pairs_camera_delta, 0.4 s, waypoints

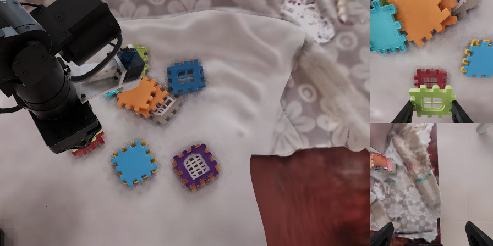R 439 -279 495, 0 -10 99, 99 -14 -2, 95. L -148 5 718, 7 36 93, 50 79 -34, 50. Camera 711, -9 -35 -93

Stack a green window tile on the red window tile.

R: position x=+0 y=+0 z=+0 | L: position x=+0 y=+0 z=+4 rotation rx=+0.1 ry=-0.3 rz=-0.2 grip=-10
